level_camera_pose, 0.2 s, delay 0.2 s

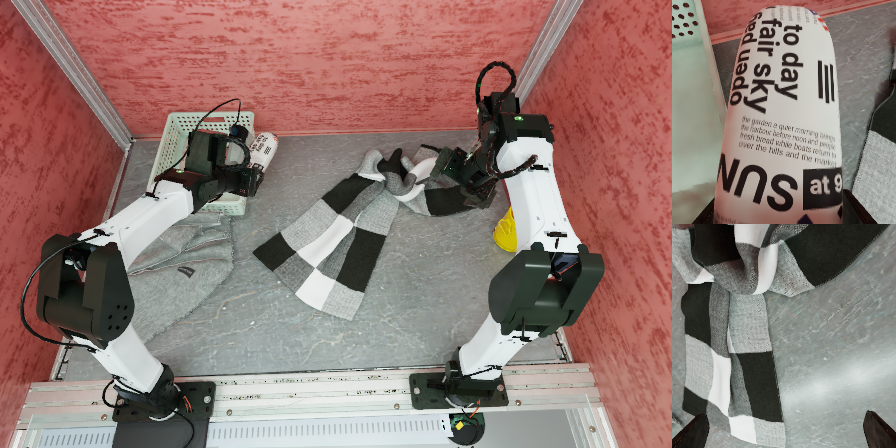R 246 646 467, -19 95 26, 84 29 -47, 90. L -209 707 552, 25 70 66, 95 -3 -32, 63. Camera 868, 0 86 51, 100 0 0
R562662367481595526584529453090 L448677388525570566595497468063

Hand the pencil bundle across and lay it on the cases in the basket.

R595659369499585553597514480083 L425682407510571570599495491057
